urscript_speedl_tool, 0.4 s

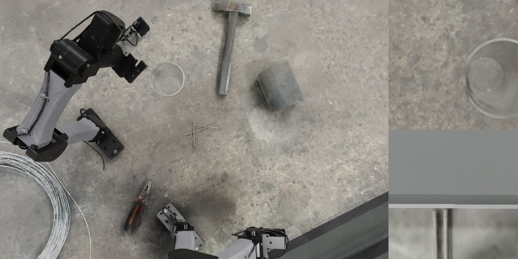R 218 1112 -371, 20 87 -45, -89 -3 -45, 6. L -170 822 250, 34 89 30, 65 0 -76, 92. Camera 1134, 0 100 5, 100 0 0

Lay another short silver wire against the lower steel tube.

speedl(in_tool([-0.001, -0.001, -0.037, 0.00, 0.23, 0.01]), a=5) # right
rq_move(240) # right
speedl(in_tool([0.000, 0.000, 0.000, 0.00, 0.00, 0.00]), a=5) # left
rq_move(0) # left
